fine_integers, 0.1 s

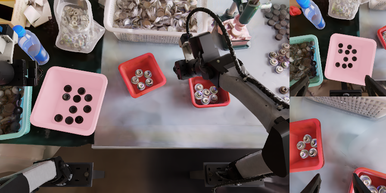R 372 -126 135, 43 29 -85, 33 -93 -15, 53. L 268 352 312, 44 0 -90, -2 -100 -1, 93. Camera -2 9 863, 34 0 -94, 0 -100 -1
37202,-12614,13472,-27902,-4198,-7150,5297,26792,35220,31206,-30510,351,-7057,9320

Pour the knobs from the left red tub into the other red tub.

38724,-9322,11835,-27179,-4522,-7366,5234,26792,35220,31208,-30510,351,-7058,9320
